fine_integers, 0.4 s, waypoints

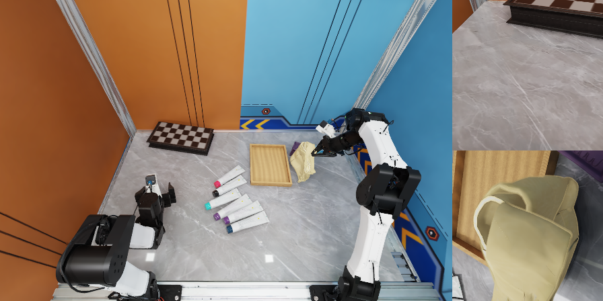R 477 -304 145, 18 55 -82, 17 -83 -52, 9. L 361 345 72, 92 23 -32, 22 -97 -8, 96. Camera -54 57 797, 64 1 -77, 0 -100 -1
47686,-30443,14452,-25476,-1532,-3053,942,36079,34483,7167,-24011,-2007,-17016,9560

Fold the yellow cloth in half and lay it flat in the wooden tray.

47813,-30272,14690,-25407,-1412,-3024,0,36084,34484,7177,-24008,-2007,-17020,9560
